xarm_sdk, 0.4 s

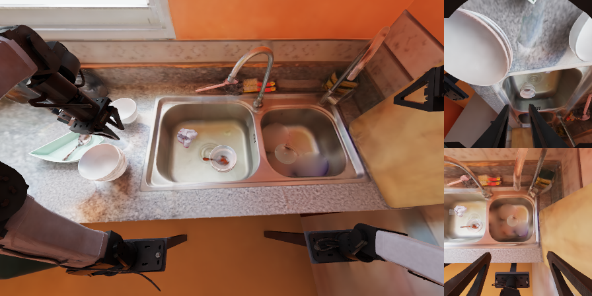R 273 -353 515, 50 0 -87, 0 -100 0, 92. L 325 346 333, -5 -23 -97, 98 -18 -1, 33. Camera 62 56 748, 44 -4 -90, -4 -100 2
right.set_servo_cartesian([272.7, -353.5, 515.0, -179.7, -30.0, -0.4])
right.set_gripper_position(850)
left.set_servo_cartesian([324.9, 346.4, 332.5, -179.3, 13.7, 80.0])
left.set_gripper_position(308)

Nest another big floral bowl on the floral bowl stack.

right.set_servo_cartesian([272.6, -353.4, 515.2, -179.7, -30.0, -0.4])
left.set_servo_cartesian([335.9, 291.1, 315.8, -188.2, 14.9, 52.9])
left.set_gripper_position(314)
